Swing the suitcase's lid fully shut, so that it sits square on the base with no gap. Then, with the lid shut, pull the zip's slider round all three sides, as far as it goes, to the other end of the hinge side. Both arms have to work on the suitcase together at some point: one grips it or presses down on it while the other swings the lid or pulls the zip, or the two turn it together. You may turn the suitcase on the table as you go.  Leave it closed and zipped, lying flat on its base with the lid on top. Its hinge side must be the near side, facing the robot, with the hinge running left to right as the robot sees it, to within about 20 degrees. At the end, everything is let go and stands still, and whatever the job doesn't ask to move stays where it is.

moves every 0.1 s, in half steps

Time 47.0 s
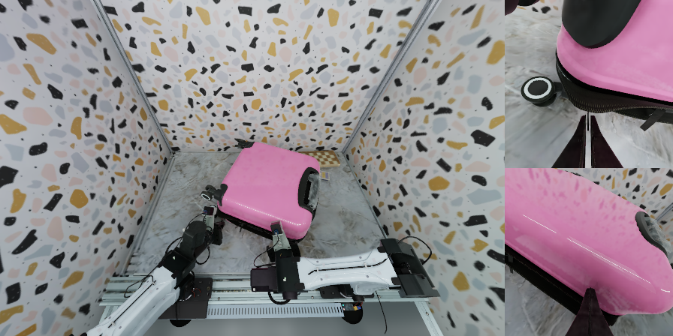C549 R530658306507543590595469508000 L470680321539554575592472473006

R557504518497506493500 L476554449481460523495
R557506518494506491500 L476548451485464523495
R558506520493506494500 L479542452492468523495
R556506521491506495500 L483536457497468520495
R559508524491506495500 L494530457502474516495
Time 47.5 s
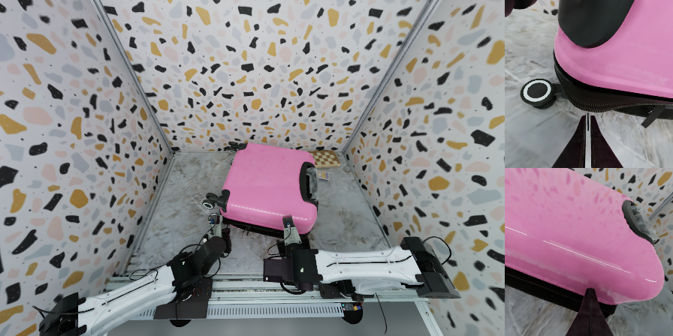C549 R539657309509547588596472506000 L477680314529553580595474483006

R562510527490506497500 L504524455507478512495
R565510533492508501500 L516520453513484510495
R566512536493508505500 L530514451517488506495
R545514527494506502500 L516514466510490504495
R540516529496504512500 L526512468509494501495
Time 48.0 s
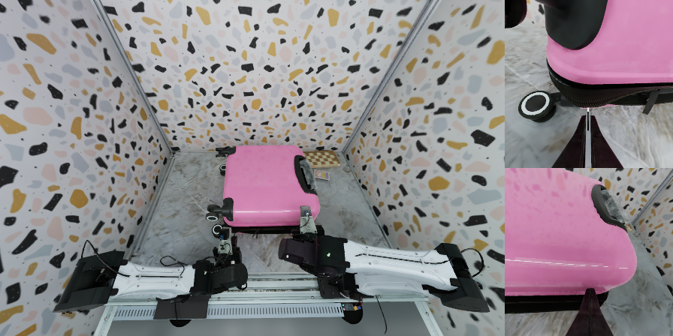C549 R552655315512551585597478500000 L485680306521543588597480487006

R532516532499506524500 L541510462508500499495
R537516539501508536500 L555510459511504500495
R529510540504508542500 L559508459508506499495
R511508539505502545500 L559508464503506497495
R501508540508500546500 L565510463499508498495
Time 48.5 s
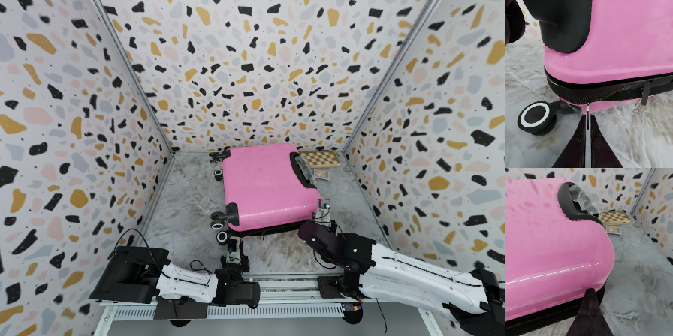C549 R564656322509551585599500489000 L492680302517530594598488486005

R499506546510498548500 L575508462497510499495
R497502551514496551500 L581508461497512499495
R496498562517490547500 L597508462498512501495
R495492573522486545500 L607506462499510503495
R480488558520482533500 L593506468496508500495
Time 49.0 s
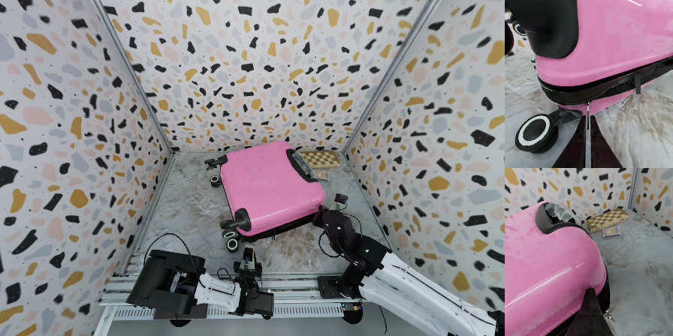C549 R574657331506546589595526481000 L504680298517521596599497483005

R471484563518476525500 L596504471494508500495
R470480570519474520500 L597504472494508502495
R469480568518474519500 L595504473492508501495
R467478575519470516500 L603504477493506503495
R467478580518464512500 L607504481491506504495
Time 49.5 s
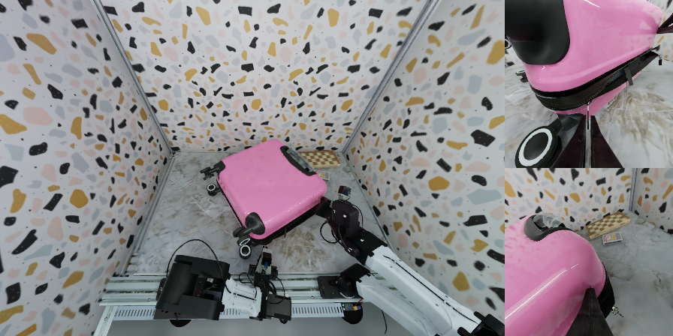C549 R579658342504543590593531482000 L517680297516517597598506483006

R462476571517464510500 L598504482490506502495
R457474575516456509500 L603504487489506500495
R454466580518450508500 L607506492487504501495
R450456574519450510500 L598504493487504499495
R447456577521444509500 L604506497486504497495
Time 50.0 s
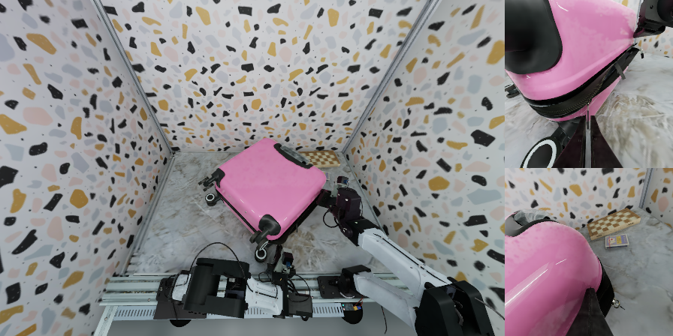C549 R583663354495547588595530489000 L531680298512516598598514485005

R443456579520438507500 L606506501484504498495
R440458571520442507500 L597506500485504495495
R436458562520442507500 L590508499484506493495
R434460550521444509500 L580508496484506491495
R436460538519450510500 L570510492483508490495
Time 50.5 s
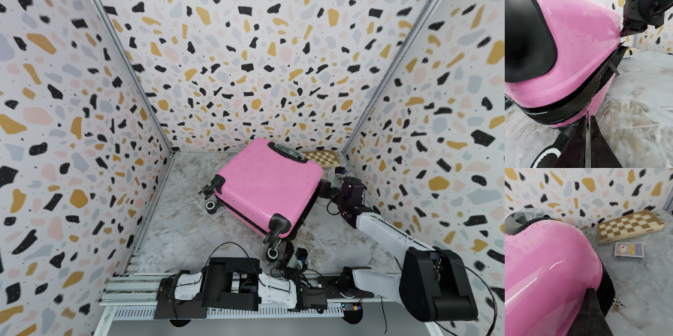C549 R583663365480547586595531505000 L541680302509516598597519488005

R437460525519458510500 L559510487484508487495
R467474513515476505500 L529514493485506495495
R494488511509492501500 L510516504491502504495
R503468490506492500500 L512516502491502504495
R510446472506492500500 L513516501491502504495
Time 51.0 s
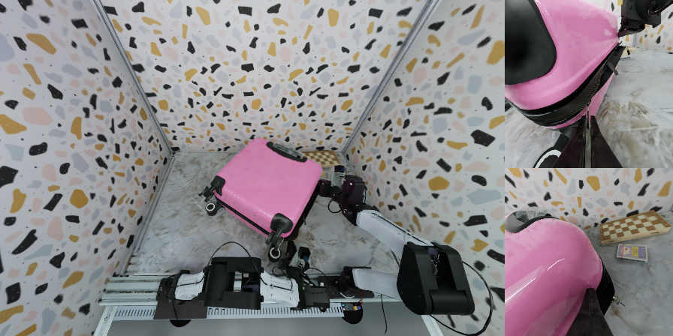C549 R584662365478548585595530508000 L542680302508516598597520489005

R512430461504490500500 L514516499490504502495
R499418455494482491500 L514516499490504502495
R483426451481472484500 L514516499490504502495
R476460462480472487500 L514516499490504502495
R458478459471468488500 L514516499490504502495
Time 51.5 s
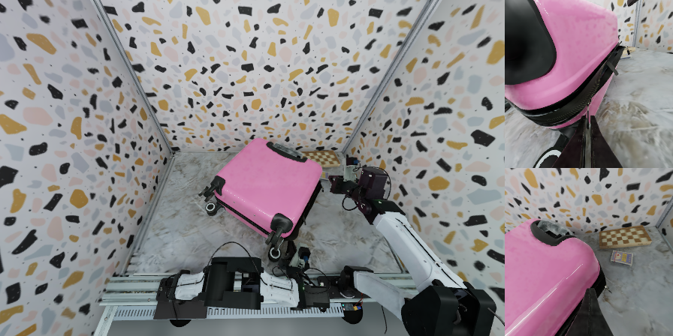C549 R587645358478551583597523512000 L542680302508516598597521489005

R442492456464462486500 L514516499490504502495
R420478461462456485500 L514516499490504502495
R403470467466452485500 L514516499490504502495
R421494473470462490500 L514516499490504502495
R425506474468466489500 L514516499490504502495
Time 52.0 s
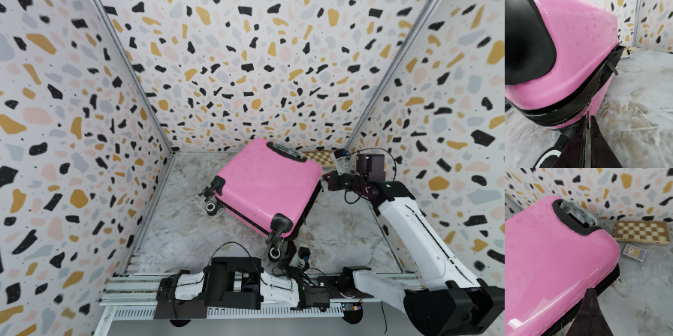C549 R575637353468567567594516529000 L542680302508516598597521489006

R422504477467466487500 L514516499490504502495
R425496485475468491500 L514516499490502502495
R419492485477468490500 L514516499490504502495
R417498481476468488500 L514516499490504502495
R419498487477470490500 L514516499490504502495
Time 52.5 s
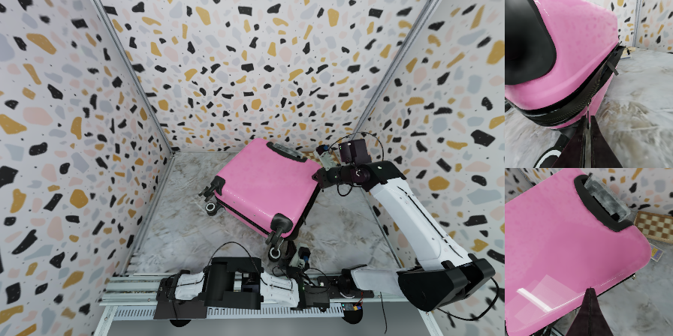C549 R561633351464579550589513543000 L542680302508516598597521489006

R416506488476470488500 L514516499490504502495
R414512485474470484500 L514516499490504502495
R418514487476472488500 L514516499490504502495
R415524486474470484500 L514516499490504502495
R416534484471470481500 L514516499490504502495
